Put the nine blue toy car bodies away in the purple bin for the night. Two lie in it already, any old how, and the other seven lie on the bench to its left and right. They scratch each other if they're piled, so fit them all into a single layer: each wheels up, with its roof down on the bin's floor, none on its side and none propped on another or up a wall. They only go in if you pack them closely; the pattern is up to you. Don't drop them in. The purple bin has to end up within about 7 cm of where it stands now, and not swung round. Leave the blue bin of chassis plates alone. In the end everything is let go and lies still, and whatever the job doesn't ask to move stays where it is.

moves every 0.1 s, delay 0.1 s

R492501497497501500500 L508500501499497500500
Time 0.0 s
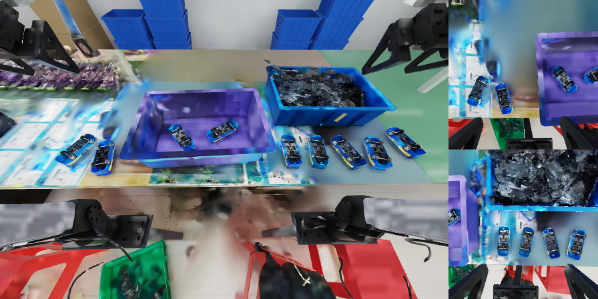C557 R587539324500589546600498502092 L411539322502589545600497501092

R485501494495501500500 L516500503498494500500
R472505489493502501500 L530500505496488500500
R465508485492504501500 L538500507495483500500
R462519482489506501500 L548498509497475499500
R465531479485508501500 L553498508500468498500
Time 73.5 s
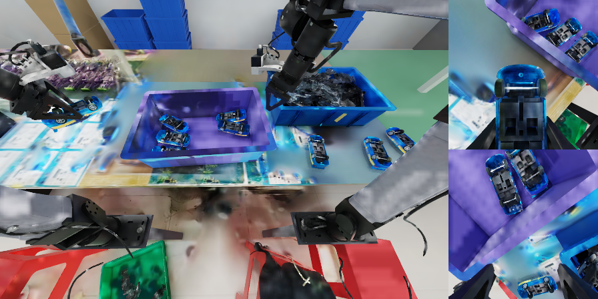C557 R543573339483598509559503580077 L402567323536589529563499422050

R582488480500529501500 L575490486500526500490
R581488481501528502500 L573490487500525500490
R580489479501528502500 L572490486500524500490
R579490478501527502500 L569491488500523500490
R576490478501525503500 L568491489500522500490
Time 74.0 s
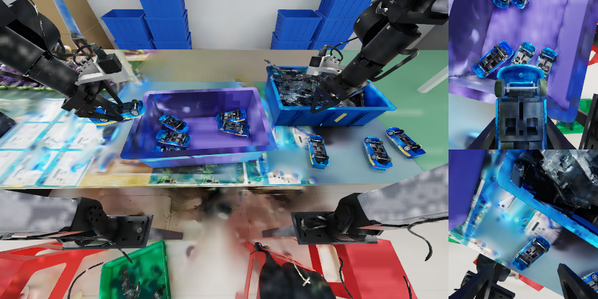C557 R579573334488598514587504549077 L433567321545589511527498404050

R574490477501523503500 L566491493501522500490
R572490477501523504500 L566491498501521500490
R571490478501522504500 L566491504503521500490
R571491482502522505500 L564496505503520499490
R571493486502522505500 L562500505504519499490
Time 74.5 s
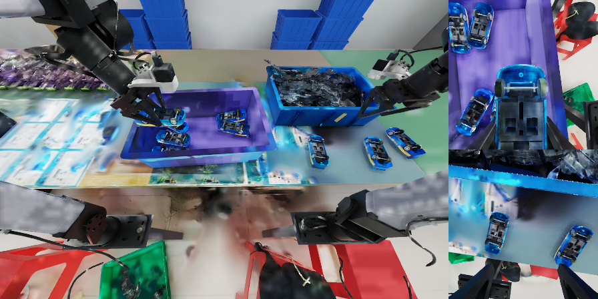C557 R613572326494598517599504511077 L462568317546589492491495400050

R566502487502521505500 L553510505504516499490
R560510488502519504500 L548517506504515498490
R547523491503515504500 L536524506504511498490
R541532497505513502500 L529529508505509498490
R528537502506509500500 L520530507505506497490
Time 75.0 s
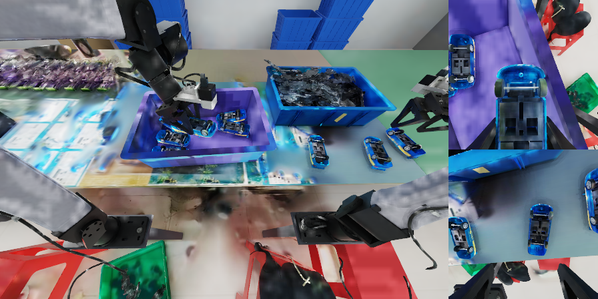C557 R640580319495599516598508482077 L481578317542589481470494405050

R518542503505506501500 L514533504504505498490
R510536505505504501500 L509527504504504498490
R509528507505503500500 L508520505505503497490
R508513507505503499500 L507509505505503497490
R506504506505503500500 L506502504504503498490
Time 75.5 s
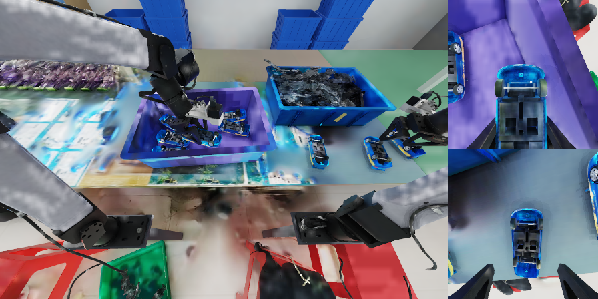C557 R645595318496599517597508478077 L484590317542589480467494406050

R504499504504503501500 L505498503503503498490
R501499502503503502500 L504498501503503499490
R500499501503502502500 L504497501503503499490
R499499500503502503500 L504497500502503499490
R499499500503502503500 L503497500502503499490
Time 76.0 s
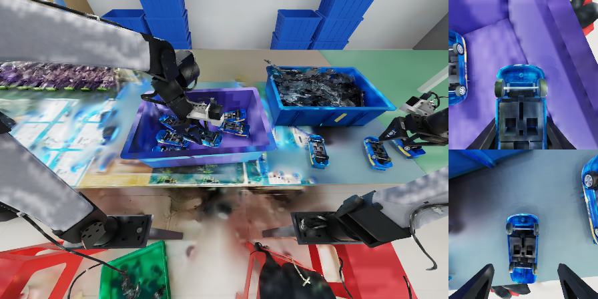C557 R646596319498598518597506478077 L485591318543589482467496406050

R498499500502502503500 L503497500502503499490
R498499500502502503500 L503497499502502499490
R498499500502502503500 L503497499502502499490
R498499500502502503500 L503497499502502499490
R498499500502502503500 L503496499
R498499500502502503500 L502496499
R499499500502502503500 L502496499
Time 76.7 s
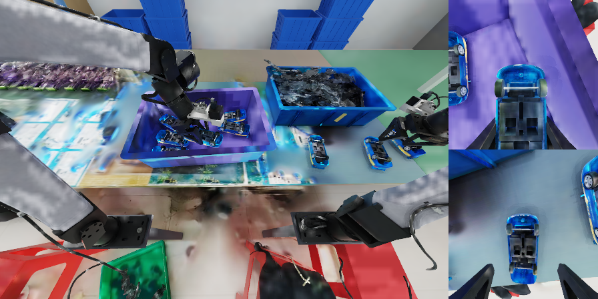C557 R646596319498598519597507477077 L485591318543589482466497406050

R499499499502502502500 L502496499
R500499500 L502496499
L502496499
L502496499
L502497499
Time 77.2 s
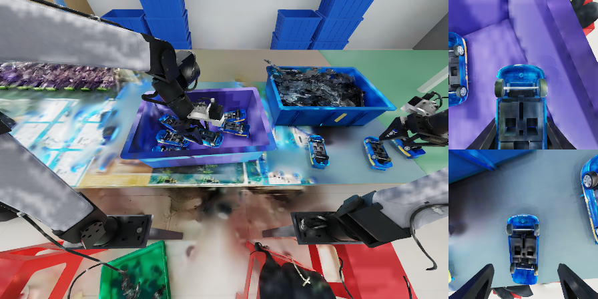C557 R646596319497598520597508476077 L485591318543589482466497406050

L501497500
L501497500
L500497500
L500497501
L500497500
L500497500
R501506501500499499500 L502502502
R501512503501499498500 L504508503
R500522503 L505517504502500500490
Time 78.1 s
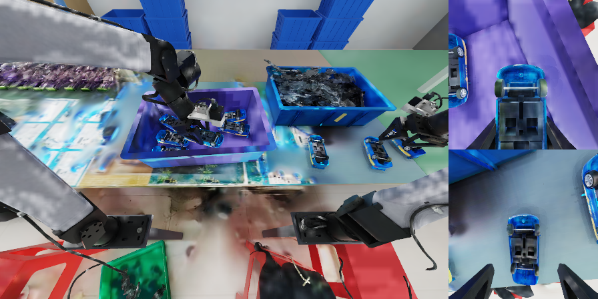C557 R646596319496598521597509476077 L486591318543588482466498406050

R500527503 L506524503
R502520504 L504520503
R503519506 L503520504
R503517506 L502518505
R501517505 L501518504
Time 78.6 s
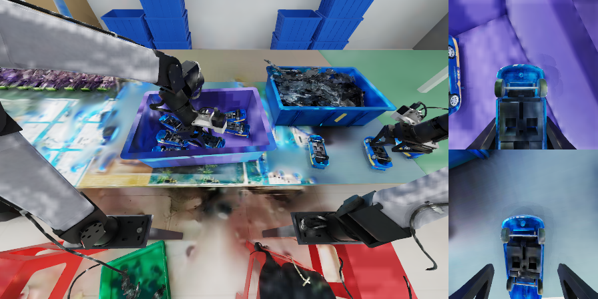C557 R645604318496598521597509475077 L487598318543588482464499407050

R499515504 L500518503
R500511504500499500500 L501516503
R499508503 L501514503
R498508502 L500513503
R498506502 L500510503
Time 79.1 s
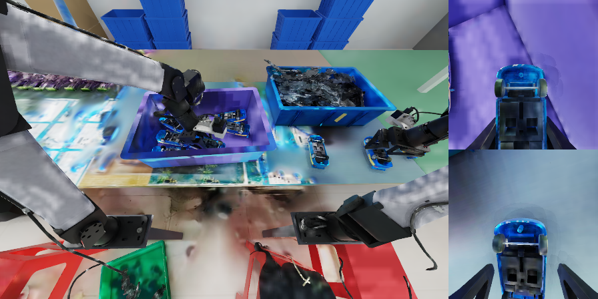C557 R645609318496598521597509475077 L487603318544588483464499407050

R498505502 L499510502
R499503503 L499511501499498502490
R498503503 L498512500499498502490
R498503503 L498510500499498502490
R498503502 L499507500499498502490
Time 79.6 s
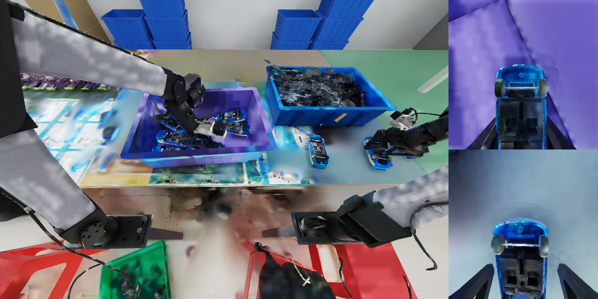C557 R645609318497598521597509475077 L487606318544588483464499407050

R498503502 L499504501499498502490
R498503502 L499504501499498502490
R498503502 L499504501499498502490
R498503502 L499503501499498502490
R498503502 L499503501499498502490
R499502501 L499503501499497502490
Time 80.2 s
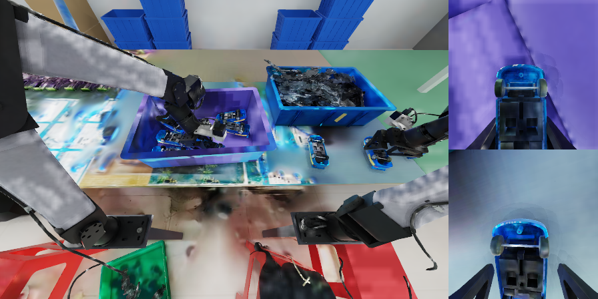C557 R645610318496598521597509475077 L487607318543588482464499407050

L499503501499498502490
L499503501499498502490
L499503501
L499503501
L499503501
L499503502
L499501502
L499500502
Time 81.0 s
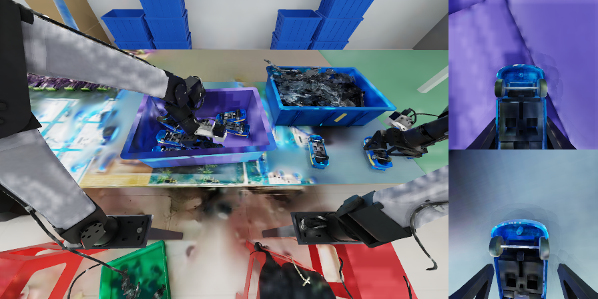C557 R645610318496598521596509475077 L487608318543588482465498406050

L499499503
L499499502
L499499503
L499499503
L499499502
L499499502
L499499503
L499499503
L500499502
R500500500499500500460 L500502503
R500500500499500500460 L499506503
R500499500500500500478 L499506503
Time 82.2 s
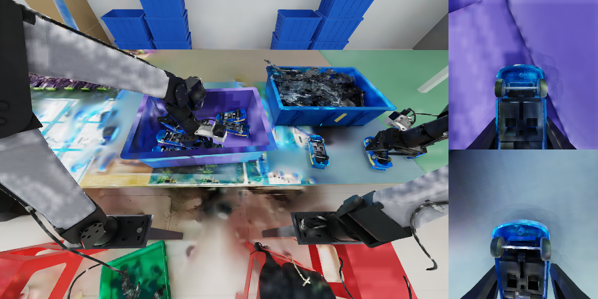C557 R644610319496598521597509476055 L487608318543588481465497406050

R501499500500500500487 L499504502
R501499500500500500486 L499504502501499501515
R501499500500500500486 L498504501501499501515
L498504501501499501512
L497504500
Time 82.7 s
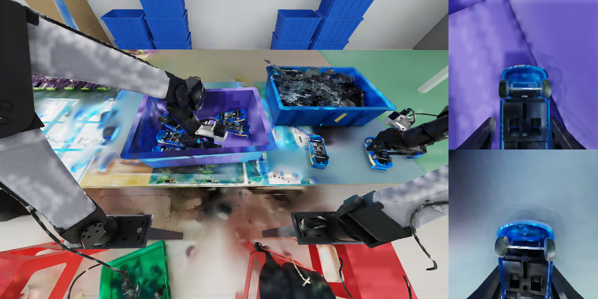C557 R644610319496598521597509476050 L488608319544588482465498406063

L497504500
L497503500
R501490501 L497495500
R501482501 L497487499
R501468501 L497481499
R502454501 L497476500
R500438501 L498471501
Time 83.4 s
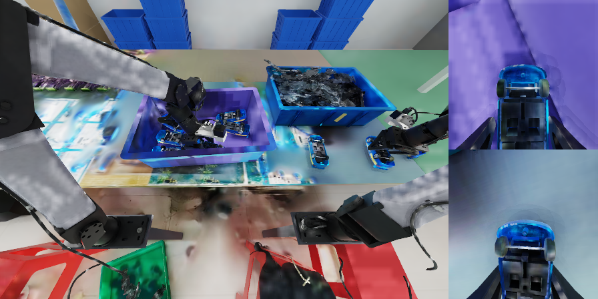C557 R645608319495598520597510476050 L487608318543588482466497406064

R496426499 L498468501
R484413498501497499490 L498461500
R472407497500494499490 L497455500
R450415496499489500490 L496443500
R433426494498485501490 L494435498
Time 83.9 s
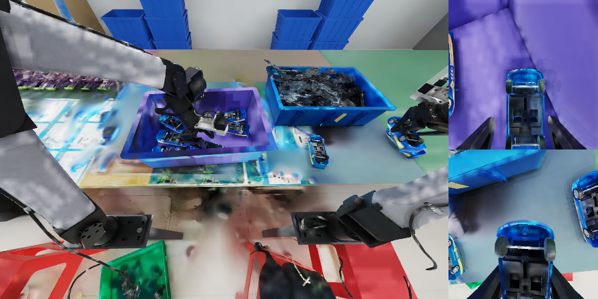C557 R644584322497597522598508479050 L488600319543588482466497406064

R418447492497482502490 L486425497501495501500
R414460493498480501490 L477419495500492502500
R413474494499480500490 L458421493499483502500
R413486492498480501490 L441427494498475503500
R416492493498481501490 L424445493497467503500
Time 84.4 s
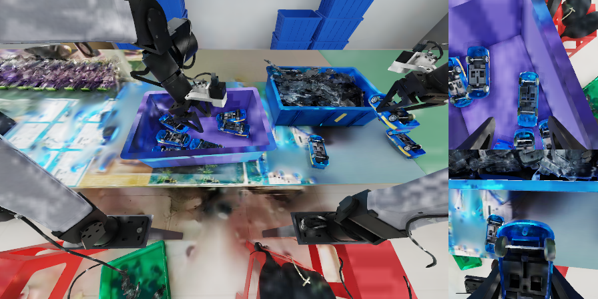C557 R613568326490598520599508509050 L485575321546588488473502404064

R419493495499482500490 L418458494497462503500
R421492496500483499490 L416476494497460503500
R423491496501484499490 L415490492496459503500
R425491497501485498490 L416498493496459503500
R428492499502486498490 L417498495497459502500
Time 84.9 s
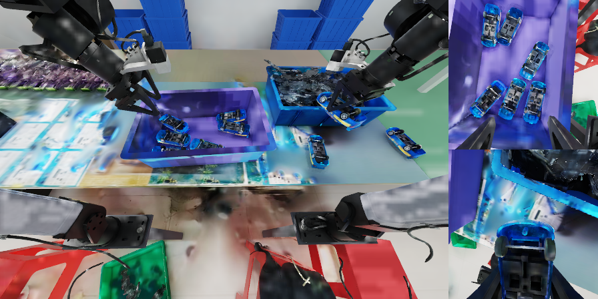C557 R577568328482598513590511541050 L454562323547587511523500403064

R429493501503486497490 L423497496498461502500
R431492507503486497490 L428497496499464502500
R431492513504486497490 L439497495499469502500
R431492516505486498490 L447497495500473503500
R430492515505486498490 L459497495501479503500
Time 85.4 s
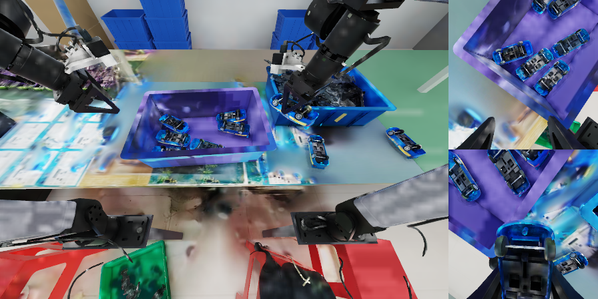C557 R543568327479598504574513566050 L425562324537588529566497425064

R429491515506485498490 L467496495501483503500
R430491515506485498490 L479496495501489503500
R431493512505484498490 L487495496502494503500
R452508505504488497490 L492495496502496503500
R472523498502491496490 L493495496503497503500
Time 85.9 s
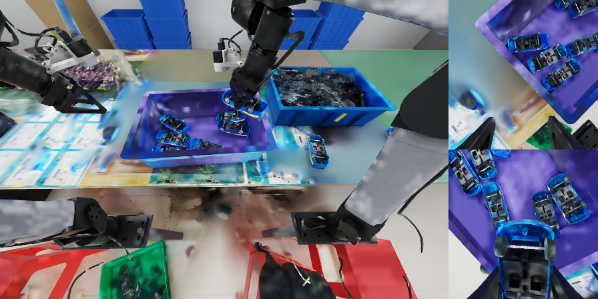C557 R509568332477597502553511584050 L417563323533589533577495436064

R498533493502496496490 L493495496503497503500
R509538497504498498490 L493495496503497503500
R513537498506499500490 L493494497503497504500
R511523502510499503490 L492494497503497504500
R507507509513500506490 L493495498502498503500
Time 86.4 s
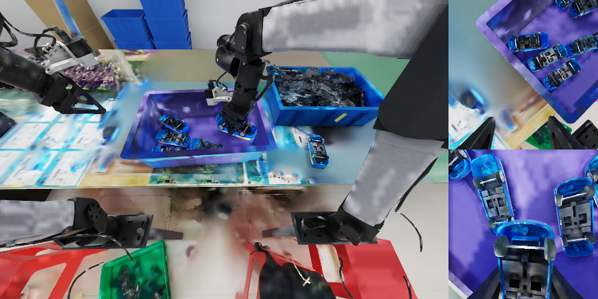C557 R509589324485598491549516586050 L416562323532589533577496436064

R505501512513500506490 L494497499502498503500
R503494513512500505490 L494497499502498503500
R502489513510501503490 L495497499502498503500
R503484513509501503490 L495497499502498502500
R504483512509501502490 L495497499502499502500
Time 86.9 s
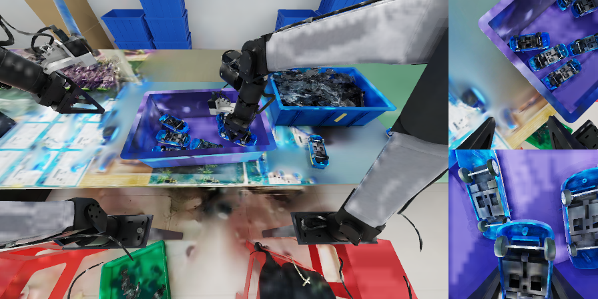C557 R509596323482598495548514587050 L416562323531589534578497437064

R505483510508501502490 L495497499502499502500
R506483509508501501490 L495497499502499502500
R506483509507501501490 L496497499502499502500
R506483508507501501490 L496497499502499502500
R507483508507501501490 L496497499
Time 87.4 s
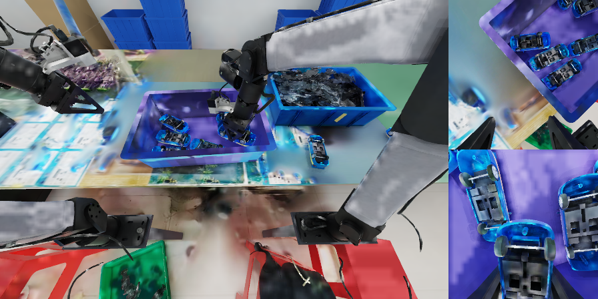C557 R509595324481598496548513587050 L416562322531589534578497437064

R507484508507501501490 L497497499
R507483508507501501490 L497498499
R507483508507501501490 L497498499
R507483508507501501490 L497498499
R507483508507501501490 L497498499
R507484508507501501490 L497498499
R506486508506501501490 L497497499
R505492506504501500490 L497498500
R504498505503501499490 L498499500
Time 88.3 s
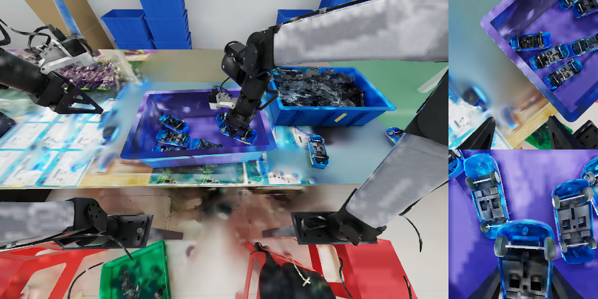C557 R509592325479598500548511587050 L415562322531589535578497438064

R504499504 L498500501
R504499504 L498500501
R503498504 L498499501
R503497504 L498500501
R503497504
R503497504
R503497504
R502503504
R501509504503500500490
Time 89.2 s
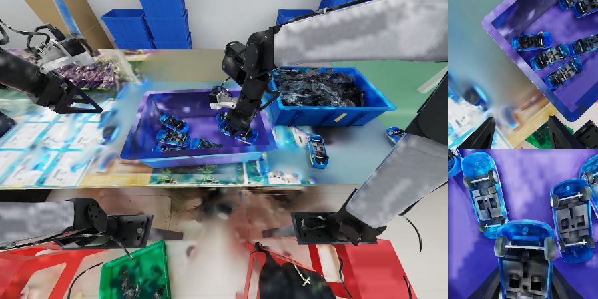C557 R510592325480598501548510587050 L415562322530589535578498438064

R500517503
R500522502
R499524503
R498523505
R497519506
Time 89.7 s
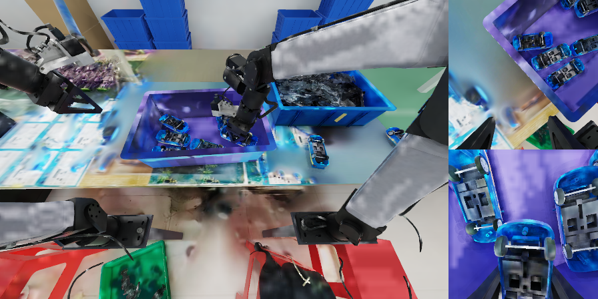C557 R511599324480598501548509587050 L415562322529589536579499438064

R496518506
R498519504
R499520503
R500521502
R500519501
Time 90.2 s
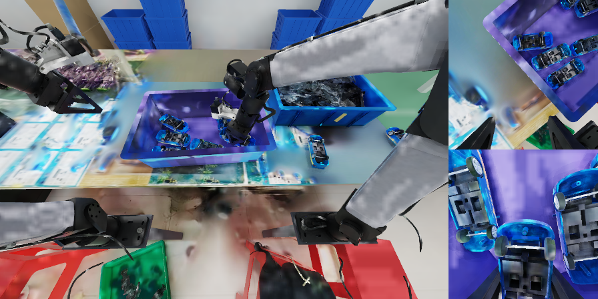C557 R510602325478597504548507588050 L415562322529589536579499438064

R501521500498499497490
R502522499498500496490
R503523498497500496490
R502521498497500497490
R501518499497500497490
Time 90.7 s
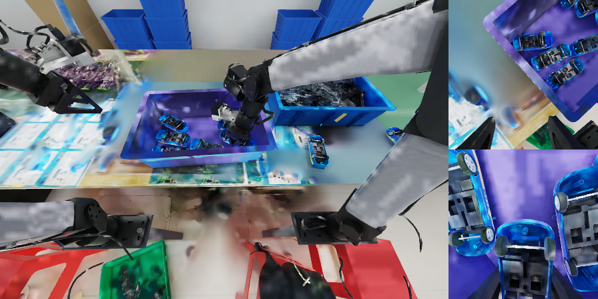C557 R510604325478597505548506588050 L415562322529589536579499438064

R501516499498500497490
R501515499498500497490
R501515499498500497490
R501515498497500497490
R501515498497500497490
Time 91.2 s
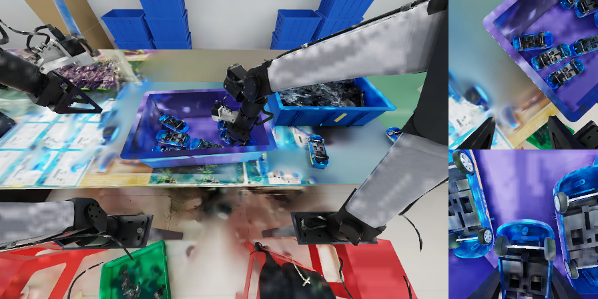C557 R510605326478597505548506588050 L415562322529589536579499438064

R501515497497499497490
R501515497497499497490
R501515497497500497490
R501515497497500497490
R501515497497500497490
R501515497497500497490
R501515497497500497490
R501513498498500498490
R501507499
R501503499
R501502499
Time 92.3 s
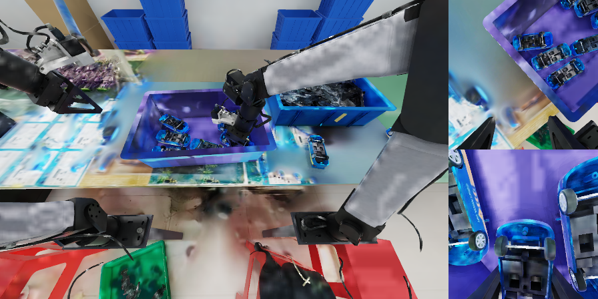C557 R510608326480598504548507588050 L415562322529589536578499438064

R501502499
R501502499
R501502498
R501501498
R501501499
R502501499
R502501498
R501505498
R501510498
R502509498
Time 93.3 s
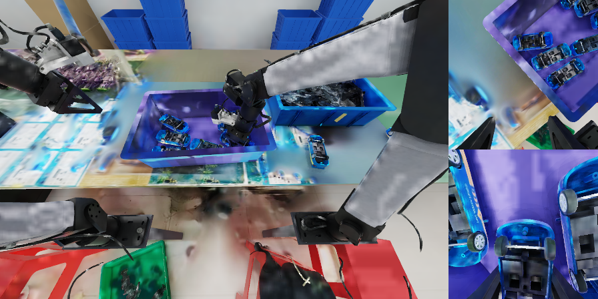C557 R510609326479598504548506588050 L415562322529589536578499438064

R502506498
R502505498498500499514
R502505498498500499509
R501505498499500499506
R501502498
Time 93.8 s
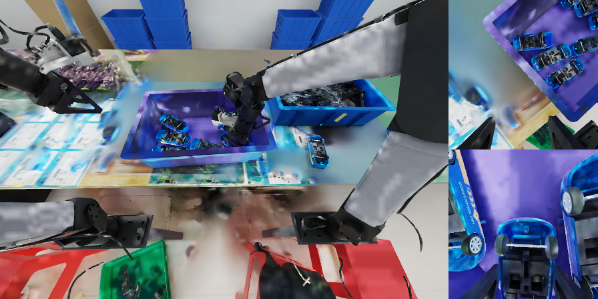C557 R510610326480598503548507588060 L415562322529589536578499438064

hold
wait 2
R500490500
R500480500
R499475500
R498469502
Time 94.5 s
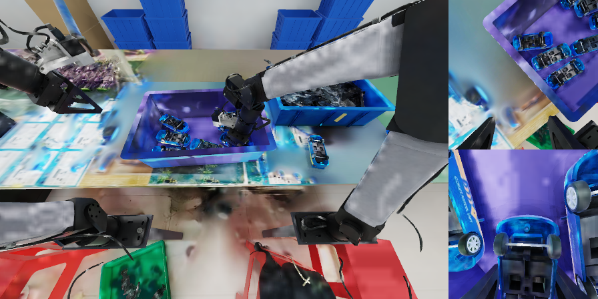C557 R511611325481598502548507587059 L415562322529589536578499438064

R497464503
R498462503
R499453502
R500446502
R505433501502501502500
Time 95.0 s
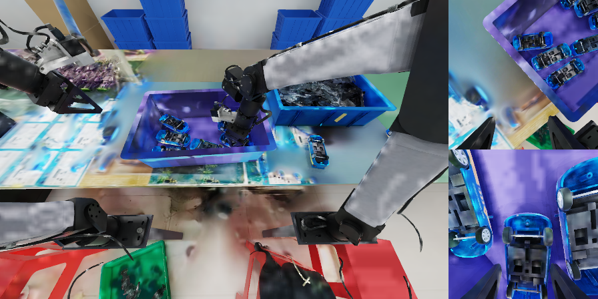C557 R510604326482598502548507587059 L415562322529589536578499438064

R511424498502502502500
R530420495502505502529
R548420494502508502529
R569436492502511503515
R579450491502512503500
